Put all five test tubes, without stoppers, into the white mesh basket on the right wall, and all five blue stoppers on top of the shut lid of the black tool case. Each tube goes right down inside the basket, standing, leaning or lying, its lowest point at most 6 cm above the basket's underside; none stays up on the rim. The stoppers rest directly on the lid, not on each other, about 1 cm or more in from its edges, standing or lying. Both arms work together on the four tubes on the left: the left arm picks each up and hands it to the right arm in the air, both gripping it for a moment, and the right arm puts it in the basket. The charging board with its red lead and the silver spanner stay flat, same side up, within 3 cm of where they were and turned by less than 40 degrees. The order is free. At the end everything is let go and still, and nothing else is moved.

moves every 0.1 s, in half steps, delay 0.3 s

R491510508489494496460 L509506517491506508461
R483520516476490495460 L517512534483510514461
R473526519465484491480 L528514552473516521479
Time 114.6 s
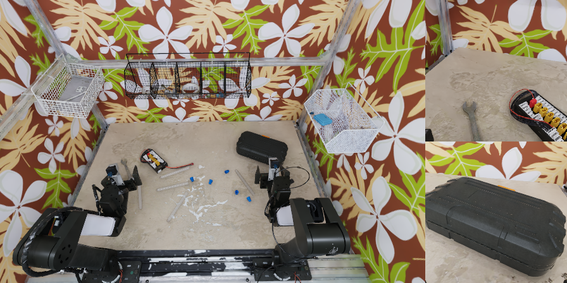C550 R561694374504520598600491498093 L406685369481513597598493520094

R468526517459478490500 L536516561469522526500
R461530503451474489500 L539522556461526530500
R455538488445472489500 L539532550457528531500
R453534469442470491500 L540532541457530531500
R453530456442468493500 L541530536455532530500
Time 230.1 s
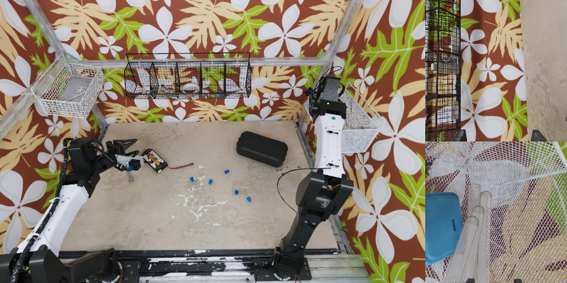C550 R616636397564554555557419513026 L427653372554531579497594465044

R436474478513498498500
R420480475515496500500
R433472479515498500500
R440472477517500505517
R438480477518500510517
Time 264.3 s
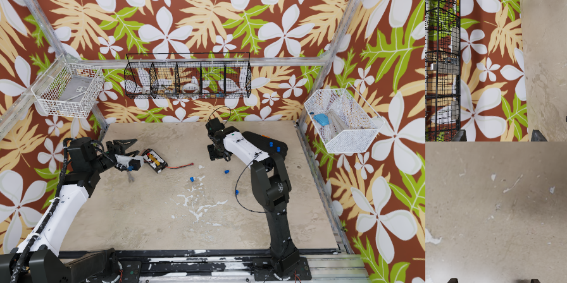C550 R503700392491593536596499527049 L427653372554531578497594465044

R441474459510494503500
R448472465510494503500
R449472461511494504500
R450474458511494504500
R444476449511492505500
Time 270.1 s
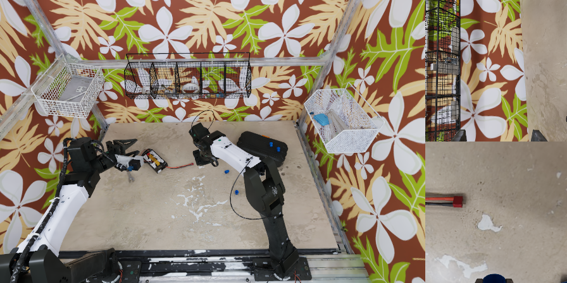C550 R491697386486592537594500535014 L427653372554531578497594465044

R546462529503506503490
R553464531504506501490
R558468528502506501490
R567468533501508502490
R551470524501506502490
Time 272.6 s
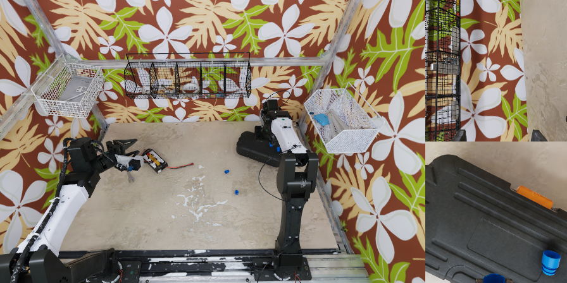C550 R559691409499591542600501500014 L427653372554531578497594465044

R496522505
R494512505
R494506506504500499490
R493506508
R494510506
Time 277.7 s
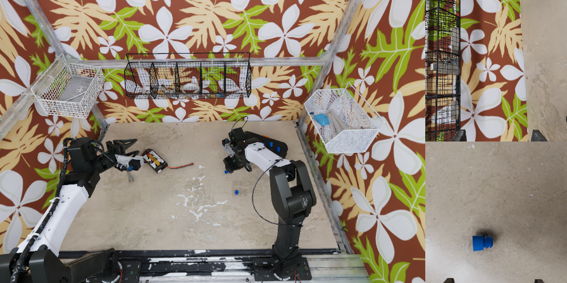C550 R521705380480593531587502550054 L427653372554531578497594465044

R484510518513494504500
R489512524511496504500
R493516515506498502500
R496518511
R497514510
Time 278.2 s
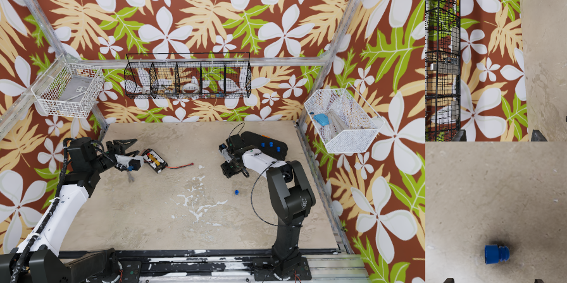C550 R518711379477591534584501553054 L427653372554531578497594465044

R499512510
R500512506
R500512506502500499500
R502514507
R501512509
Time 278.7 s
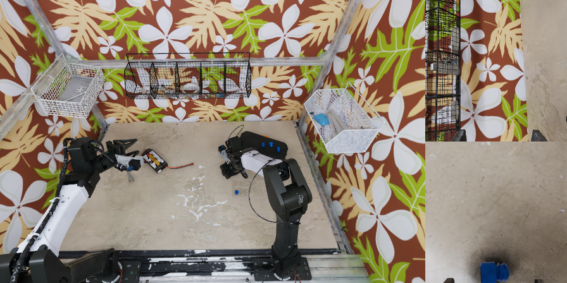C550 R517715381477591535584501553054 L427653372554531578497594465044

R503506505
R503500505
R503496505
R503496503
R503496503
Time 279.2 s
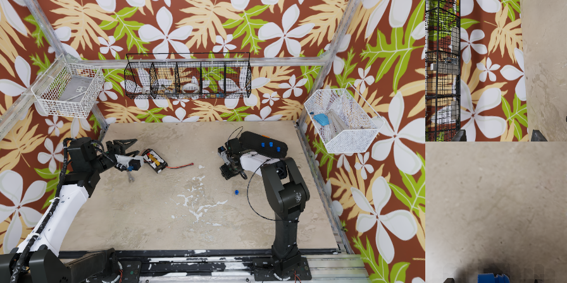C550 R517718381477591535584501553054 L427653372554531578497594465044

R503498503
R503496503
R503496503
R503496503
R504498501
R504498501
R503498503
R501498502
R502496501502500501460
R502496501502500501460
R502498501502500501464
R502496501500500500480
R504496501501500498481
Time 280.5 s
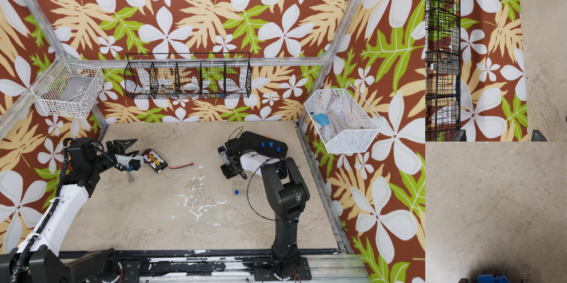C550 R517718381477591535584501553027 L427653372554531578497594465044

R504496501501500498481
R502460501
R502422501
R503378505
R502340513504502501490
R523342541506514502490
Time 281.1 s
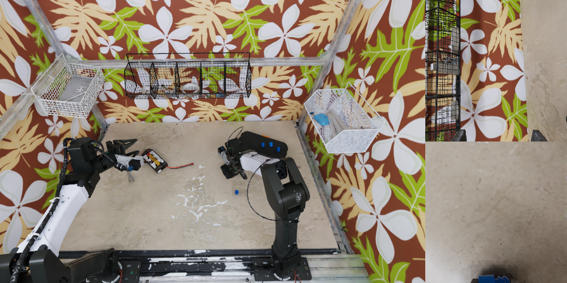C550 R517718381477591534584501553020 L427653372554531578497594465044

R547368558502524501490
R565418560497530497490
R579464556489532495490
R578498547485532493490
R553504525487522496490
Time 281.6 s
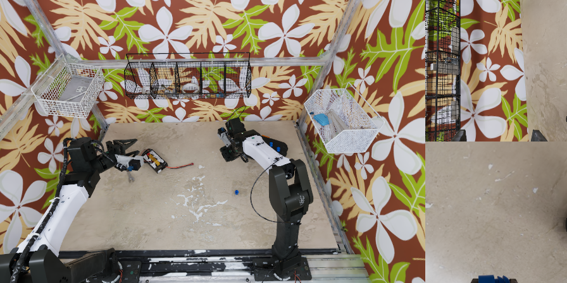C550 R517692392477588542587500549020 L427653372554531578497594465044

R554492529492522498490
R560480537496524499490
R569474555498528499490
R562482538499524498490
R566488531497524497490
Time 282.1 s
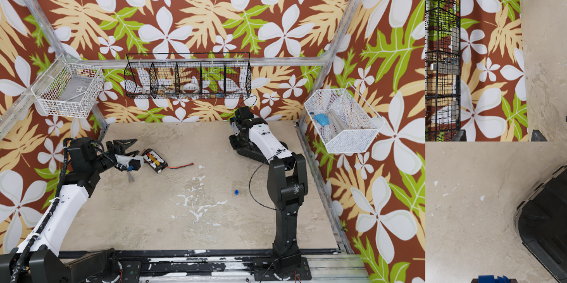C550 R528691402485590540594500535020 L427653372554531578497594465044

R570490526494526498490
R578486541496528499490
R565490528496524499490
R573500520496524499490
R574508517494526498490
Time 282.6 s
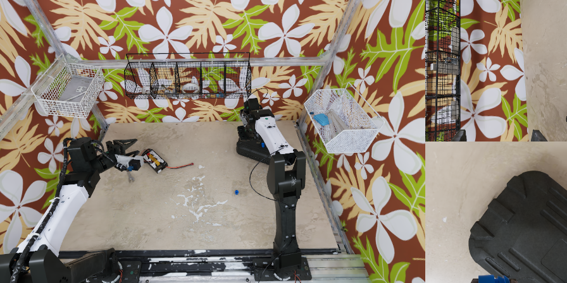C550 R539688412491590543598499521020 L427653372554531578497594465044

R567506521498524499490
R551520518498518499490
R537532507498512499490
R524530505500508500490
R513534504
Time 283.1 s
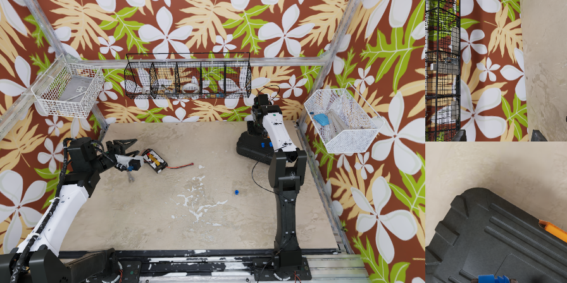C550 R551690418498590543600499507020 L427653372554531578497594465044

R508524507502502501490
R507514511
R507502511506502502490
R506506508
R505508504
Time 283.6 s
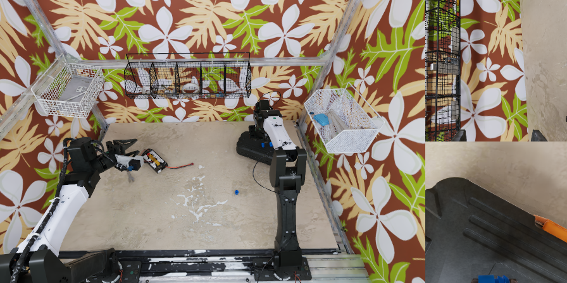C550 R553698418499592540600500504019 L427653372554531578497594465044

R503508505504500501490
R503508505
R503506505
R503500503
R505500497
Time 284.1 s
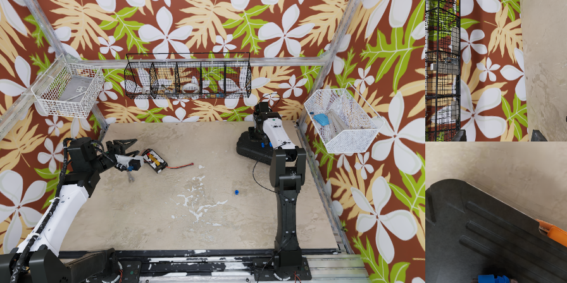C550 R553701418499591541600500504019 L427653372554531578497594465044

R506500494
R507500490
R507500490
R505500489
R505500489
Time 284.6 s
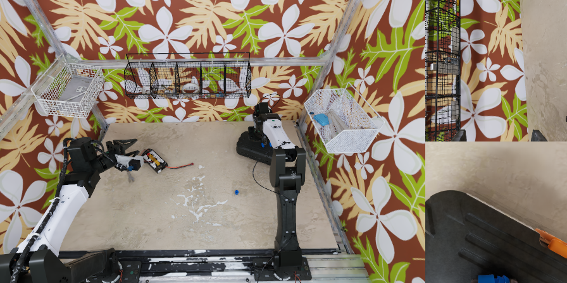C550 R553701420499590544600500504019 L427653372554531578497594465044

R507500490
R507500490
R507500490
R505500489
R505500489
R507500490
R507500490496500501514
R507500490496500501512
R505500489496500501510
R505500489
R505500489
R507500490
R507462490500500500500
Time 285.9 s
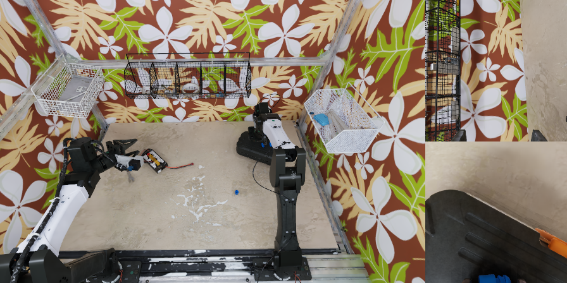C550 R553701420499590544600500504030 L427653372554531578497594465044

R505424489504500501500
R485394474504502501519
R465366464508502502519
R451388443508502502510
R434408428506502502500
R434434421
R460454448504506501500
R471468451506508500500
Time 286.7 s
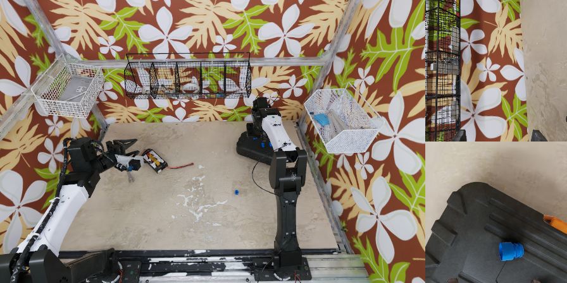C550 R548691415498590543600501504049 L427653372554531578497594465044

R472470448506510500500
R466470433506510500500
R465454456512506502500
R470454455514506502500
R478464449515508500500
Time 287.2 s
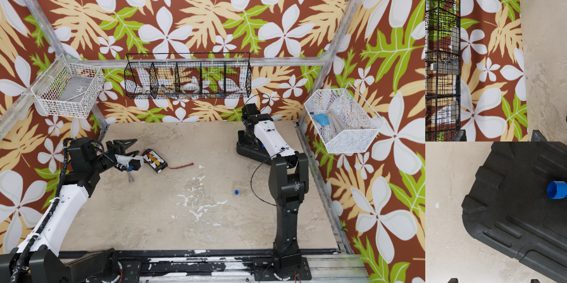C550 R538691401498592538600500504049 L427653372554531578497594465044

R476474430511508499500
R479468452512506502500
R482468455514508502500
R488476450514508502500
R486486429510508501500
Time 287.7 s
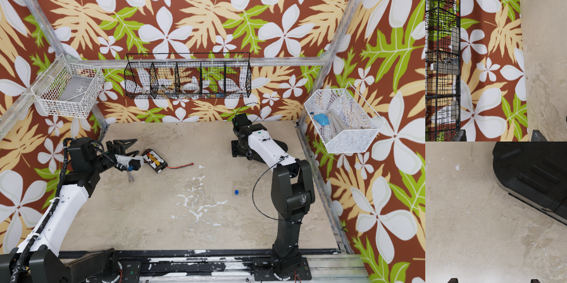C550 R530691388499593538600499504049 L427653372554531578497594465044

R486478450512506502500
R491478453514508502500
R497486449514508502500
R496496430510508501500
R496488451510506501500
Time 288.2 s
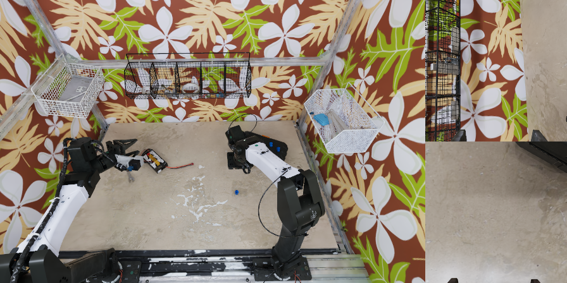C550 R526694375500592538600499503049 L427653372554531578497594465044

R499490456514508502500
R504500453514508502500
R508512433512508502500
R505498458512506502500
R505512478511506504500
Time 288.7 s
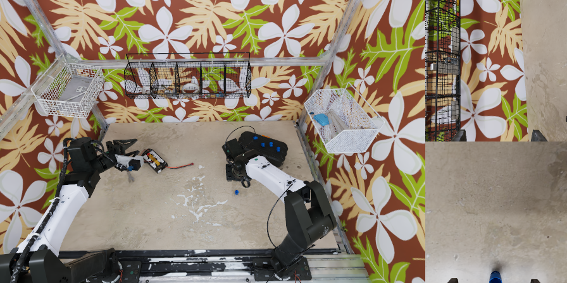C550 R525698362501592539600498502049 L427653372554531578497594465044

R504528493511506504500
R505540489510504503500
R501534498510504503500
R495522515513502506500
R495516524513502506500
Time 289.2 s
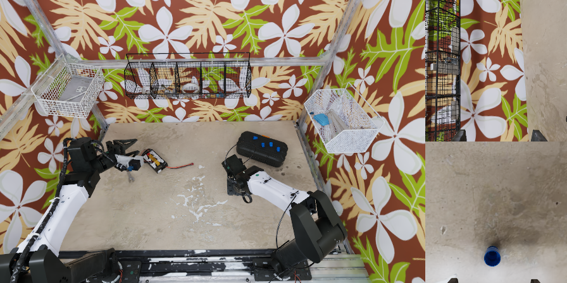C550 R526706351502592539600498501049 L427653372554531578497594465044

R496512520510502503500
R499512516506502502500
R499510516
R502512513
R503512509
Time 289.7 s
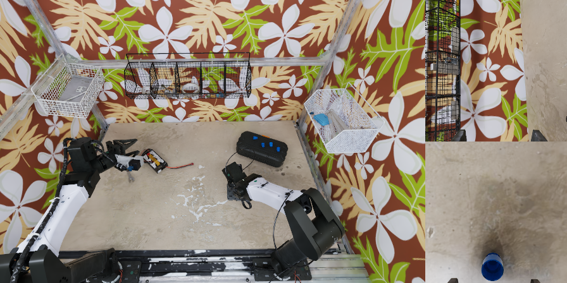C550 R525713351500591541600500501049 L427653372554531578497594465044

R503510509
R503510509
R503508509
R504504507
R505500506
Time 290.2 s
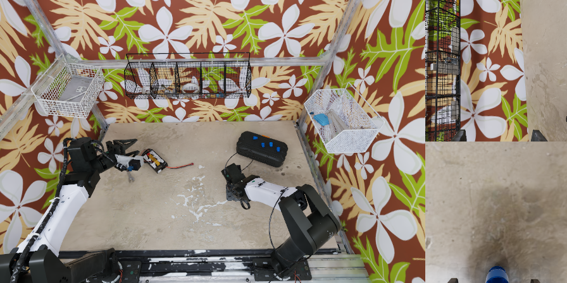C550 R525716352500591542600500501049 L427653372554531578497594465044

R505496506
R507496504
R507496504
R507496504
R507496504
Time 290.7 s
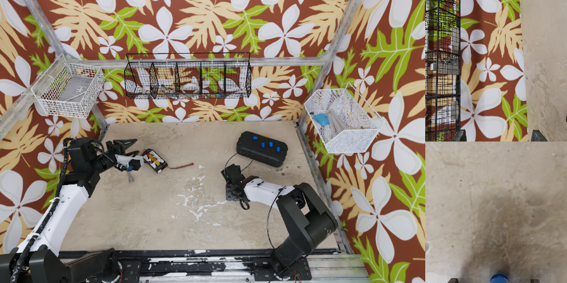C550 R524718353499591542600500501049 L427653372554531578497594465044

R507496504
R506496502
R504496501
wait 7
R499496502
hold
